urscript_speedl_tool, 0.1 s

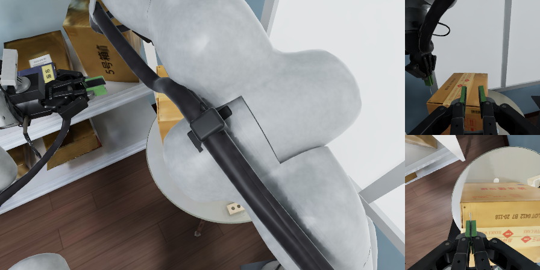R -115 489 614, 2 100 1, 99 -2 15, 4. L -228 432 413, 95 -3 31, 31 3 -95, 24. Camera 838, 1 84 55, 100 -1 0

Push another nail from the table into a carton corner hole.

speedl(in_tool([0.003, 0.003, -0.002, 0.01, 0.03, 0.01]), a=5) # right
rq_move(255) # right
speedl(in_tool([-0.004, 0.000, -0.001, 0.00, 0.00, 0.00]), a=5) # left
rq_move(187) # left
